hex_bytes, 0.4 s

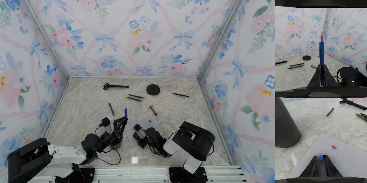R -1 869 347, -69 53 49, 58 0 81, 23. L -56 645 340, 68 -23 70, 67 -19 -71, 9. Camera 888, 1 78 63, 100 -1 0

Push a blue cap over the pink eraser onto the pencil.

805800801800800800BC1800800800800800800FFF
